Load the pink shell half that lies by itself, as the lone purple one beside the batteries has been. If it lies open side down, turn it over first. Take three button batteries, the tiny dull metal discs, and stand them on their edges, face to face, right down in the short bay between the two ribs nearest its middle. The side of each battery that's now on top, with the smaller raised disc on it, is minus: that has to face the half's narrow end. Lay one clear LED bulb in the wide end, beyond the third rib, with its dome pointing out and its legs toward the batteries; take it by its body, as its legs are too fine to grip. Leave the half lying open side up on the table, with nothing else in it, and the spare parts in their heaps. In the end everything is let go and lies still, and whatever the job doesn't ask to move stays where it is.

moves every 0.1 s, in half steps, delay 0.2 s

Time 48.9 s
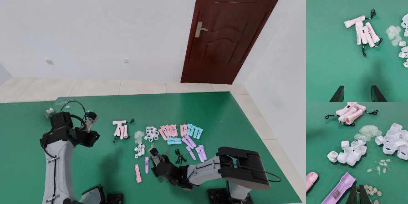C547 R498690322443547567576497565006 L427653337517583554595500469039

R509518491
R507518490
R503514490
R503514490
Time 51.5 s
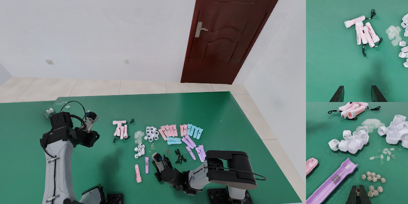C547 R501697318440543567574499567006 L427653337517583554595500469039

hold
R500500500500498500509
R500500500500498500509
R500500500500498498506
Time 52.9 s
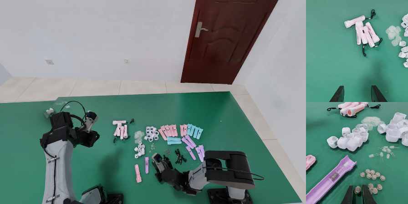C547 R502699318440544567574498567015 L427653337517583554595500469039

hold
hold
hold
hold
R500502500500500500491
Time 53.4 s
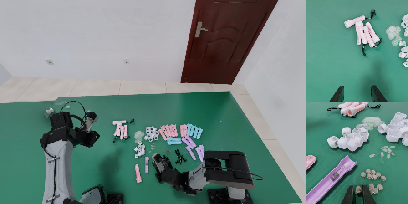C547 R501699318440543567574498568015 L427653337517583554595500469039

R500502498500500500491
R500500500
hold
hold
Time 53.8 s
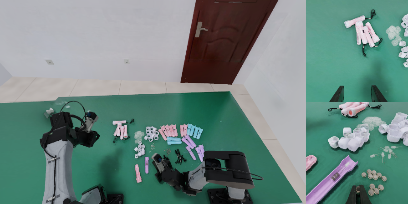C547 R501699318439543567573498568006 L427653337517583554595500469039

hold
R496478502502502506500
R490456501503502514500
R488436503503502520500
R484416503505502524500
R490430503493506512500
R498458502480512493500
R492462504473516490500
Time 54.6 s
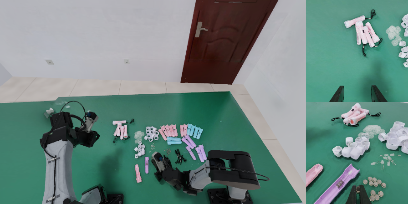C547 R500694318438541567573500568006 L427653337517583554595500469039

R478446507470520500500
R474444506468522504500
R476450505466524504500
R478452507466526504500
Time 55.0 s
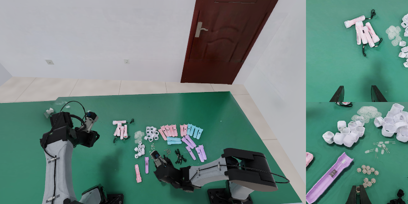C547 R504695317453562563577493564006 L427653337517583554595500469039

R477454509466526504506
R477458509464526504500
R480470507462526500500
R482482505460526498500
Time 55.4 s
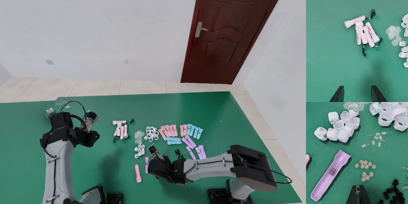C547 R504692317468577555583495556006 L427653337517583554595500469039

R484486503460526496500
R484486501460524496500
R482484501460524498500
R482486501460524498500
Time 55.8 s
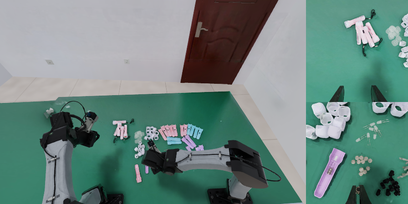C547 R505691317483590540588496547006 L427653337517583554595500469039

R484488501458524497500
R484488501458524497500
R484488499458524497500
R484488497458524497500
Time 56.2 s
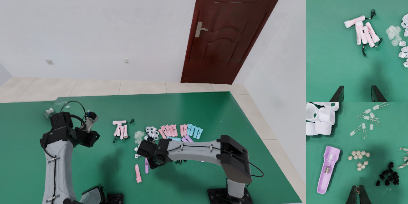C547 R505691317495598521593497538006 L427653337517583554595500469039

R486490497456524497500
R486490497456524499500
R486490499456524499500
R486488497456524499500
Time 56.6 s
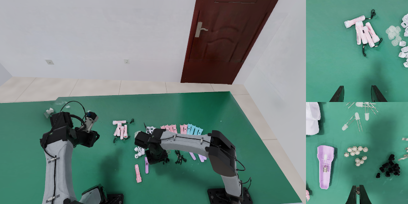C547 R506691317503600498596498528006 L427653337517583554595500469039

R484490497456522501500
R484490497456522503500
R486490497456522503500
R482500493472514504500
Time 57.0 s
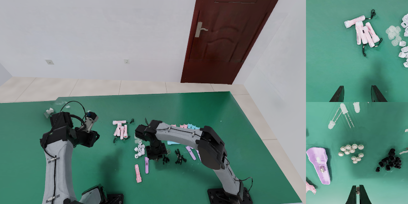C547 R506691317507596474598497517006 L427653337517583554595500469039

R479510491486506505500
R481514491496498506500
R482514493
R485514491500496502500
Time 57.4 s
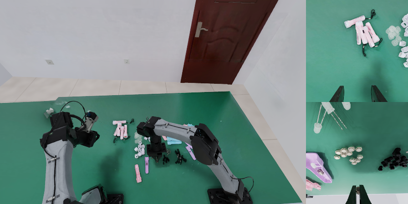C547 R506692317506591460600498510006 L427653337517583554595500469039

R491516487
R491520487500494498500
R491518489
R495516490
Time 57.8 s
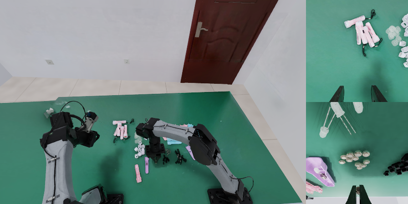C547 R505694316505591460599499511006 L427653337517583554595500469039

R496512492
R502508492
R502508492
R502508494
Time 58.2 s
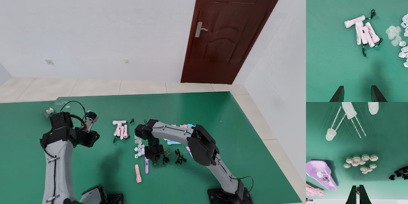C547 R503696316505592460599500512006 L427653337517583554595500469039

R502508494
R502508492
R502508494
R502508492
R502508492
R502508494
R502508494
R502506494
R502506494
R500506494
R500508494
R500508494
R502506494
R502506494
R502506494
R502508494
R500506494
R502506494
R502506494
R500506494
R500506494
R500512496
R500518498
R502524498
R504522498
R506516496
R506512496
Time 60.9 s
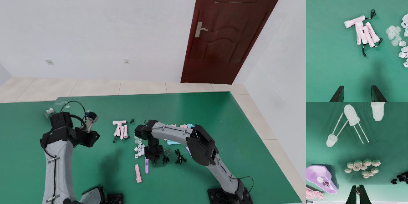C547 R503697316505592461599500512006 L427653337517583554595500469039

R504508498
R504508498
R504508498
R502508498
R504508498
R504508498
R504508498
R504508498
R504508498
R504506498
R502504498
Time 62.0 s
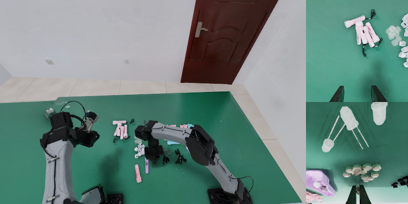C547 R503698316505592460599500512006 L427653337517583554595500469039

hold
hold
hold
R500502498502498498518
R500502498502498498518
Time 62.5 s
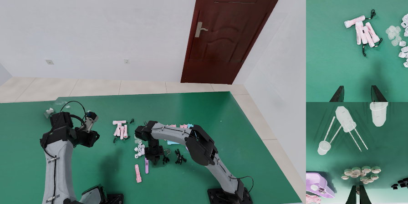C547 R503699316506591460599499512006 L427653337517583554595500469039

R500502500502498498510
hold
hold
hold
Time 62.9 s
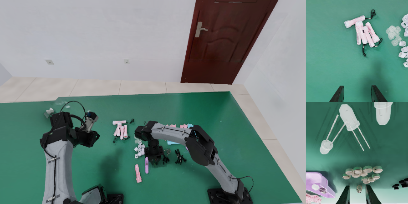C547 R503699315505591460599500512023 L427653337517583554595500469039

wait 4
R496478504506498506500
R490454507509498511500
R490440507511500515500 L527512492498512500486
R485426511513500519500 L553524485498524498486
R483416509513500523500 L565532480498528498493
R513418515517500519500 L571534478498532498500
R545424519521498515500 L573534480500534500500
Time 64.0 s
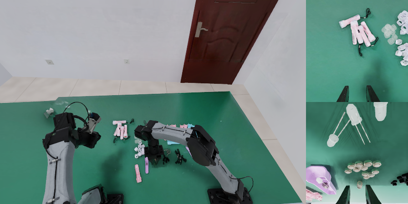C547 R503696316504593463599501513023 L432655336521583552593499463026

R569432522525496512500 L573532480500534500500
R576436529527496512500 L573534478500532500500
R582438537529498510500 L573534478500532498500
R582442535527498510500 L571534478498530498500
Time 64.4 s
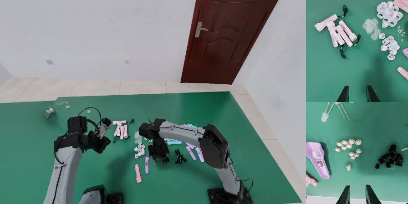C547 R508690316502595469599504516023 L443659333529583547586499449026

R582444535529496510500 L569536478498530498500
R582446533529494510500 L571536478498528498500
R582446531528494508500 L570536476496526500500
R582448531528494508500 L568536476496526500500
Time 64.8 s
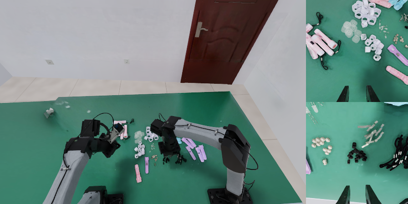C547 R523684320499599483598504519023 L457665329539583540572499431026

R584450531530494508500 L565538478496524500500
R584452529530494508500 L563540478494524502500
R584452529530494508500 L564542476494524502500
R584452529528494508500 L563544478494526504500
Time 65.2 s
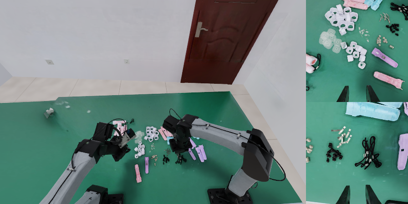C547 R536678324498600495598503522023 L470669326548582533558499418026

R585454527528494508500 L562546476494524504500
R583456525528492508500 L561546478494524504500
R583458523528490508500 L562546476494526504500
R583458523528490508500 L562544476494526504500
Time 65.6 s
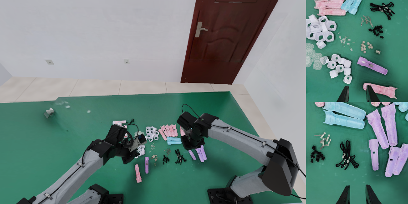C547 R550673328495600508597503524023 L483673322553581524542499409026

R583460521528490506500 L564546476494526504500
R583460521528488506500 L564546474494528504500
R581460519528488506500 L562544474494528504500
R579462517526486508500 L543550479498520504500
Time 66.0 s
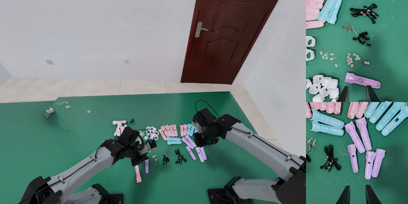C547 R563668332492598520597502526023 L495679319556582514526498403026

R575462515526486508500 L529554484502514504500
R569464512525484510500 L513564485502510506500
R565462512525482510500 L499556484499506510500
R563462512525480510500 L493538490500502508500
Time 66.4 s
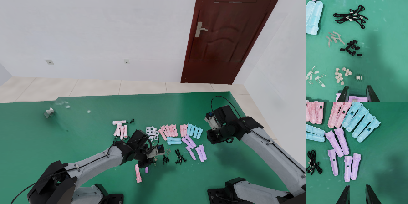C547 R579663336492594532596499526023 L503685317557581508515499401026

R555464511525478510500 L494518496
R532468508521480509500 L494516498
R520468507521480509500 L494514498
R518466507521484509500 L494514498
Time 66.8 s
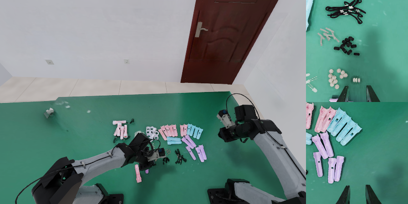C547 R592660339489591540596499529023 L503689316556583507514498401026

R521464509521486509500 L494514498
R515464511521488509500 L494514498
R509462513522488507500 L494514498
R507462512520490507500 L494512498
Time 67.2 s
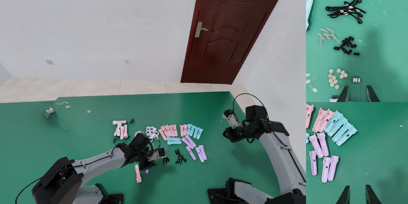C547 R597659339486589543595500532023 L503690316556583507514499401026

R507462512518492507500 L496510498
R507460514518494505500 L498506498
R507460512520494505500 L500504498
R507460512518494505500
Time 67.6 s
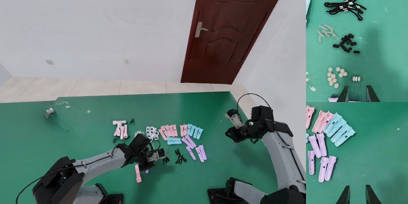C547 R601658340482587545593500535023 L503691315555583507514499401026

R503462510518496505500
R497464510516496505500
R494466508514498505500
R496466508514498505500
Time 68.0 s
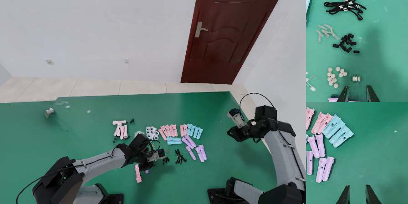C547 R602658341481586547593500537023 L503691315555583507514499401026

R496466508514498505500
R496468508514500505500
R496468508514500503500
R496468508514500503500
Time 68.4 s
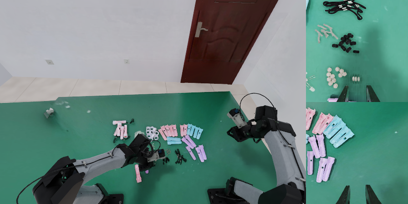C547 R602657341480586547593500538023 L503691315555584507514499401026

R496468508514500503500
R496468506512500503500
R496468506512500505500
R496468506512500503500
R496468506512500503500
R496468506514500503500
R496468506512500503500
R496468506512500505500
R496468506512500503500
R496468506514500503500
R496468506512500503500
R496468506512500505500
R496468506512500503500
R496468506512500503500
R496468506512500503500
R496468506512500503500
R496468506512500503500
R496472506512500505500
R496480502510500505500
R498486500506500502500
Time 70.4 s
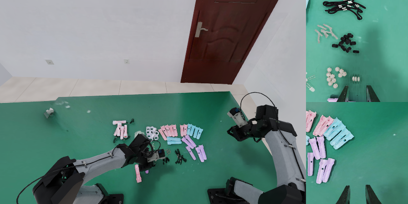C547 R602656342480585549593500538023 L503691315555584507514499401026

R498492500
R500492500
R500492500
R500492500 L504510504
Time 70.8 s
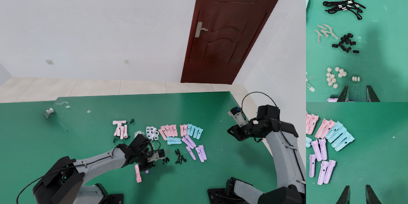C547 R602654342479584551592500538023 L503691315555584507514499401026

R500492500 L506516506
R500494500 L506520504
R500494500 L504518504
L504516504
L504516504500500502500
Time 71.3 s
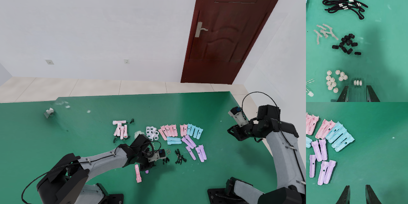C547 R602654342479583551592500538023 L504694316555583507514499401026

L504516504
L504514504
L502508502
hold
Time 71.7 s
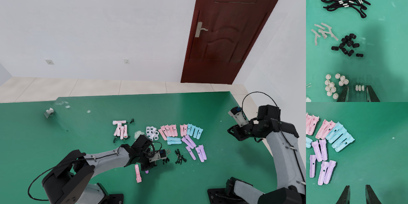C547 R602654342479583552592500538023 L505696317554584507514499401026

hold
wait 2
L500506500
L500512500
L498516500
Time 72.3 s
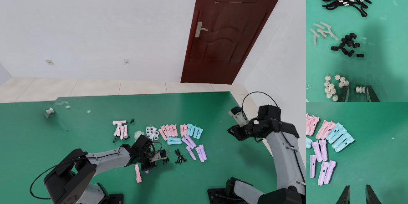C547 R602653342479583552592500538023 L505697317554584507514499401026

L496512498
L498504498
hold
hold
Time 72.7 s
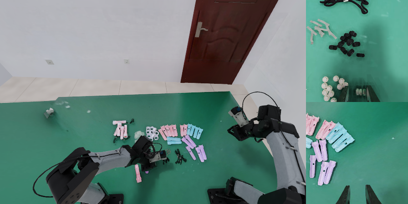C547 R602653342479583552592500538023 L505699317554584507514499401026

hold
L500500498
L500500492498502500500
L500500494
L500500496
L500498496
L500500496
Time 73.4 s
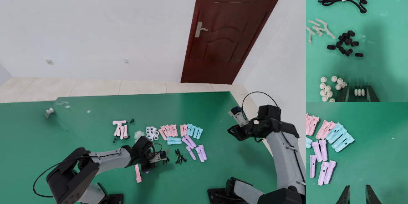C547 R602653342479583552593500538023 L505699317554584506513499401026

L500498496
L500498496
L500498496
hold
L500498496
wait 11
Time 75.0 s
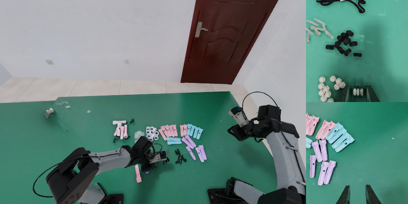C547 R602653342479583552593500538023 L505699316554584506513498401026

hold
L502496502
L502494502
L502494502
L502494504
L504494506
L504494506
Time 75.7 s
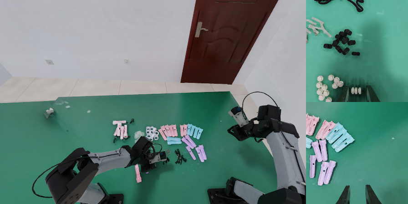C547 R602653342479583552593500538023 L504699315554584505513498401026

L504494506
L504494506
L504494506
L504494506
L504494506
L504494506
L504494506
L504496506
L504496506
L504496506
L504496506
L504496506
L502496504
L502498504
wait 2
L500498502502500500483
L500500502502500500483
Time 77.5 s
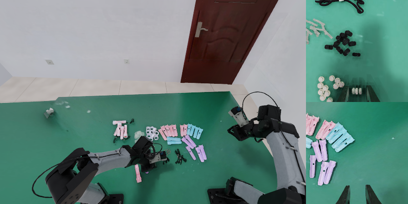C547 R602653342479583552593500538023 L505699316554584505513498401026

L500500502502500500492
hold
hold
hold
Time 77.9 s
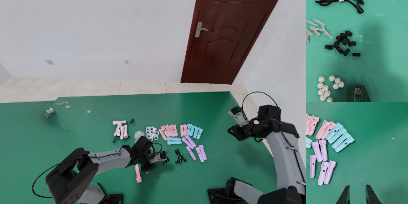C547 R602653342479583552593500538023 L505699316554584505513498401009

hold
hold
hold
hold
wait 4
